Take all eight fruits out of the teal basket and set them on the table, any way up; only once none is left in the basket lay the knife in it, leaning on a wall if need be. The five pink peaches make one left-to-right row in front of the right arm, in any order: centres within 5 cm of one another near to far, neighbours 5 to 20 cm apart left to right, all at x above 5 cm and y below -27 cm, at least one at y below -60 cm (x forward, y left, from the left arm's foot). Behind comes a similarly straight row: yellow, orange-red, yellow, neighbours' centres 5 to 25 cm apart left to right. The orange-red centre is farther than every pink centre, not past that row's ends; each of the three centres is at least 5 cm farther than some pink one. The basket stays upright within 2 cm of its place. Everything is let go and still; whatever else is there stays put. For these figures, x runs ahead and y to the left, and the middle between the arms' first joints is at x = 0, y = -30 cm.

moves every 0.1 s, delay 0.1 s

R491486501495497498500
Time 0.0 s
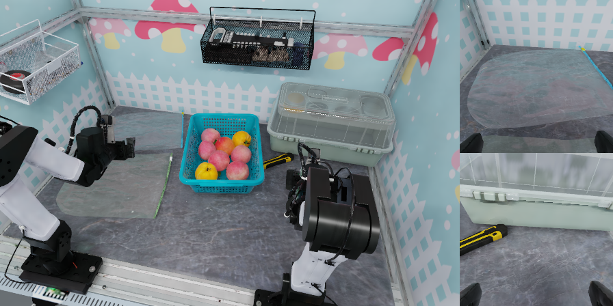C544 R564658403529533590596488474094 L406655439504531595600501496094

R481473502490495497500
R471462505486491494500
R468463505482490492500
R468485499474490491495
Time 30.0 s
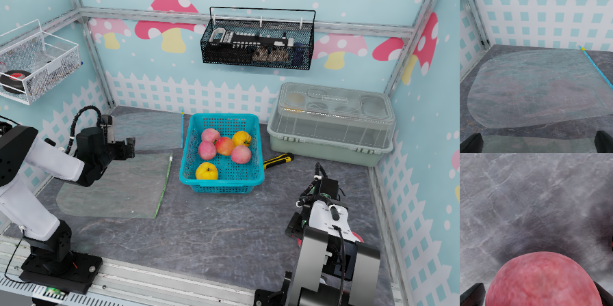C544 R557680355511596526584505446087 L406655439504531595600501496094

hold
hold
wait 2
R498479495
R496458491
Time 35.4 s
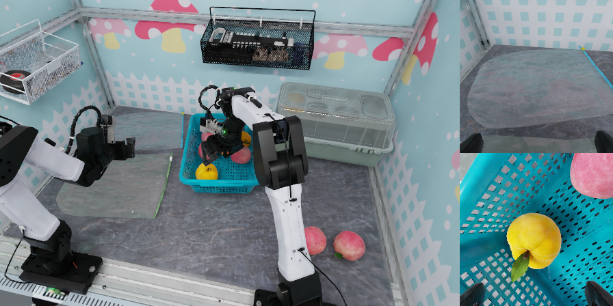C544 R488658415463593501568527568087 L406655439504531595600501496094

hold
hold
hold
R494513502501500499506
R487526502501500498506
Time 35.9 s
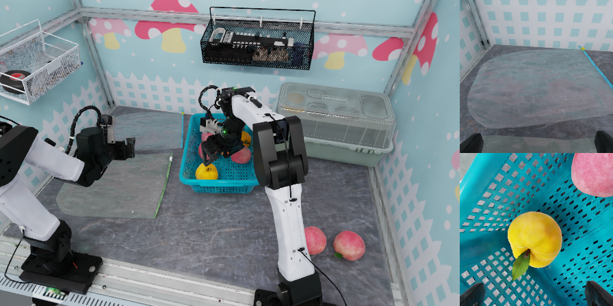C544 R488658414463593501568527568090 L406655439504531595600501496094

R486531502
R487537501499501497500
R492535503500502497500
R495531505501503497500
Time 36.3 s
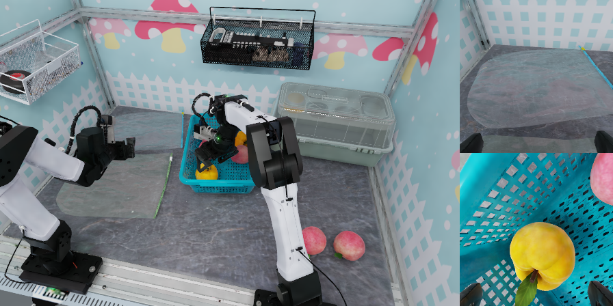C544 R483666414463593499566527570092 L406655439504531595600501496094

R496527504501503498500
R497522504501503498500
R498520503501503498500
R499518502501502498500
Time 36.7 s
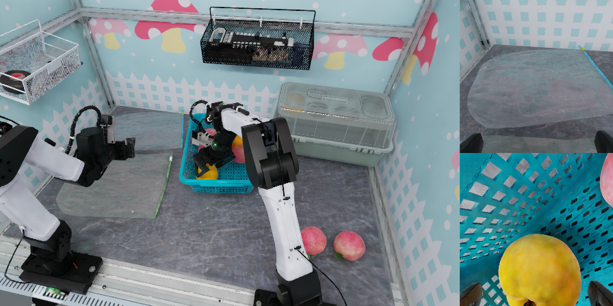C544 R481672415463593500567527570092 L406655439504531595600501496094

R499518501500502498500
R499518501500502497500
R500518500500502497500
R500517499500502497500
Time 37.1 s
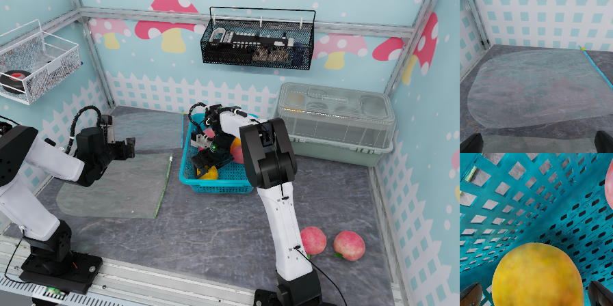C544 R479675415463593501566526570092 L406655439504531595600501496094

R501515499500503498500
R502513500500503498500
R503511500499503497495
R503510500499502497495
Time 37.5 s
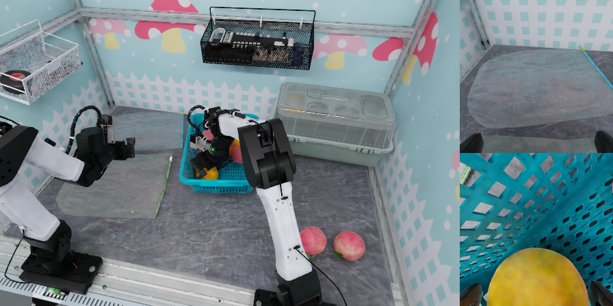C544 R479676415463593501567526570091 L406655439504531595600501496094

R503510500499502497494
R503508500500502498494
R502505500500502498494
R502503500500501499494
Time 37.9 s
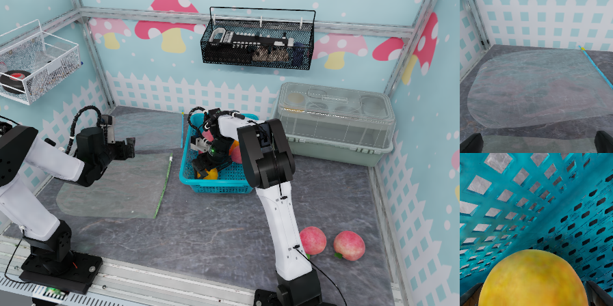C544 R480678415464593501568526569083 L406655439504531595600501496094

R501502499500501499494
R501501499500500500494
R501501499500500500494
R500499500500500500494
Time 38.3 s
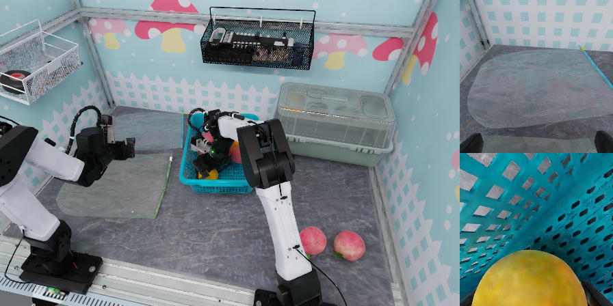C544 R480679415465594501569525568075 L406655439504531595600501496094

R500498500500500500494
R500498500500500500494
R500499500500500500494
R500499500500500500494
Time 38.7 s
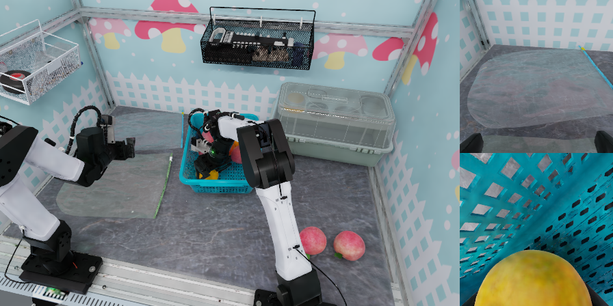C544 R480679415465594501569525568070 L406655439504531595600501496094

R500498500500500500495
R500488500500500500507
R500478500
R501459501
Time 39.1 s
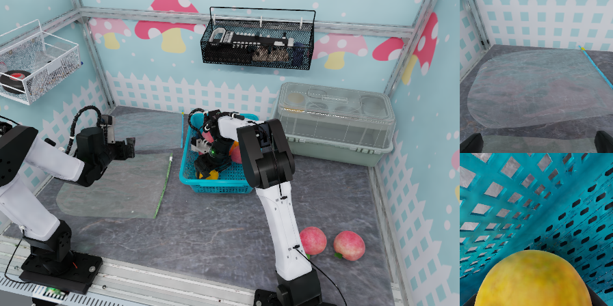C544 R480678414465594500569525568069 L406655439504531595600501496094

R501442501502501501500
R512431497502505501500
R524425490501509500500
R539426485501512500500
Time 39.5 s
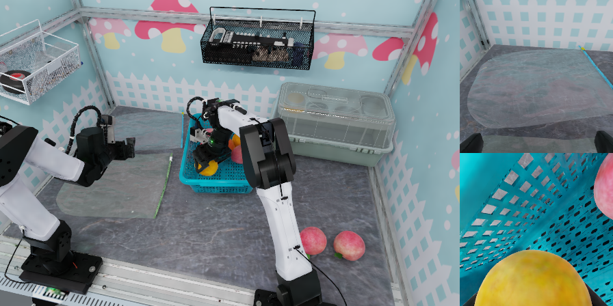C544 R480664414465594501570525567069 L406655439504531595600501496094

R551429484501515500500
R555445485501515500500
R553462482499513500500
R548476480497511500500
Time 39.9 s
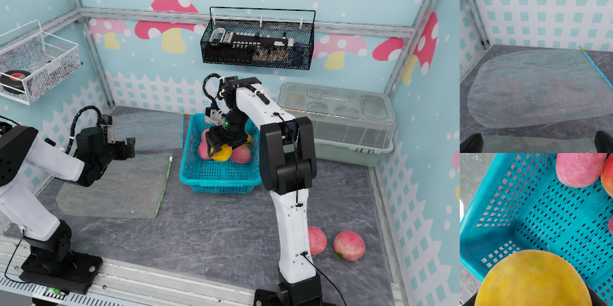C544 R495645411465593509579524557069 L406655439504531595600501496094

R532486485497507500500
R532487486499507500500
R535486485501508501500
R543485482501509501500
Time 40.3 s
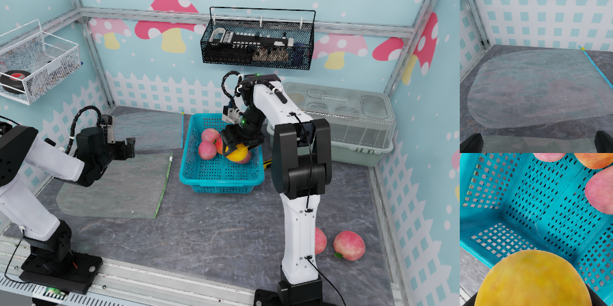C544 R506644407467594507584525549069 L406655439504531595600501496094

R534483489503507501500
R533485491504506501500
R533491488503506501500
R540495484502507501500
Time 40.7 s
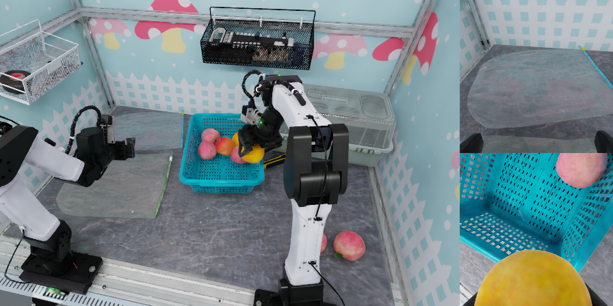C544 R517642403468594510588525540069 L406655439504531595600501496094

R533492490503505501500
R532492492505505501500
R532494491505504501500
R538497486504506501500
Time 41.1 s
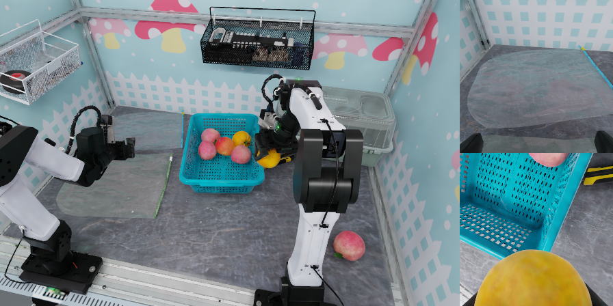C544 R528643400470595512591525532069 L406655439504531595600501496094

R530494491505505501500
R530494492505505501500
R531496491505504501500
R537498488504506501500
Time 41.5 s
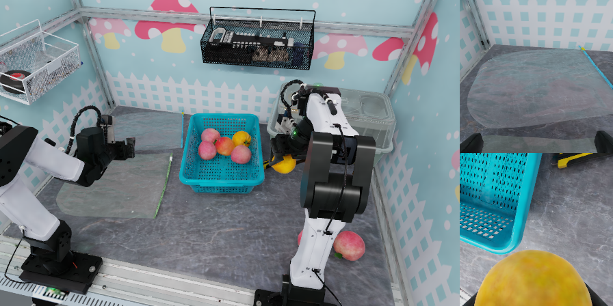C544 R539644396471595515594525524069 L406655439504531595600501496094

R530496491504504501500
R529495491505504501500
R530496490505504501500
R537498487505506501500
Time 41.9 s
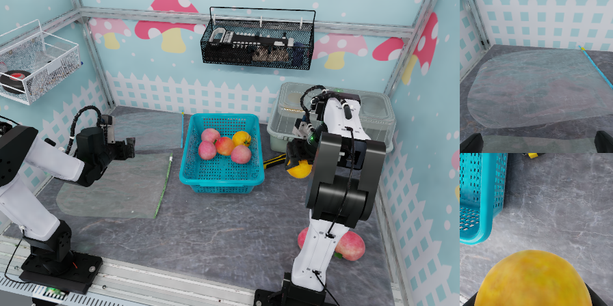C544 R551646393472595517596525516069 L406655439504531595600501496094

R530496491505504501500
R528498491505503501500
R528500491505503501500
R534504488504505501500
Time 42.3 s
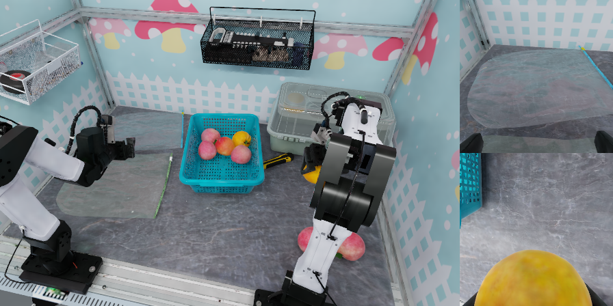C544 R562647390474594520596525509069 L406655439504531595600501496094

R528502491504504501500
R526506492504504501500
R527512492503504501500
R532519490503505501500
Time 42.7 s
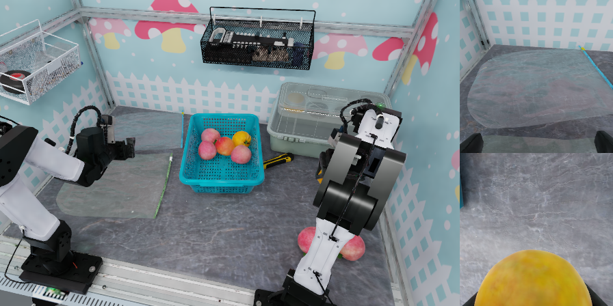C544 R573650386477594524597524500069 L406655439504531595600501496094

R527515493502504501500
R523520495503504501500
R522525496503504501500
R526532494503506501500
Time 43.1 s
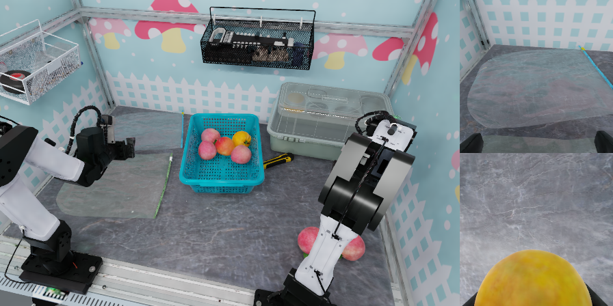C544 R580656383478594525597524494069 L406655439504531595600501496094

R522524496503505501500
R517526499503504500500
R512526502504503500500
R511530501503504500500
